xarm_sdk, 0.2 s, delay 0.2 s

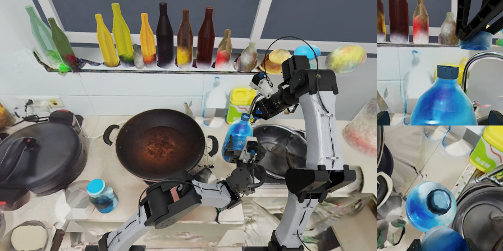R 407 -223 502, 43 28 -86, 58 -82 2, 39. L 343 -176 422, 97 -9 23, -10 -99 3, 90. Camera -102 48 988, 66 -2 -75, 0 -100 3
right.set_servo_cartesian([407.0, -222.8, 501.9, 178.8, -30.9, 35.8])
right.set_gripper_position(361)
left.set_servo_cartesian([343.0, -175.6, 422.4, 8.6, -76.8, 166.2])
left.set_gripper_position(831)

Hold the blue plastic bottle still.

right.set_servo_cartesian([404.9, -219.8, 499.0, 180.3, -30.5, 35.6])
right.set_gripper_position(0)
left.set_servo_cartesian([343.6, -184.9, 414.8, -5.2, -76.2, 179.6])
left.set_gripper_position(850)
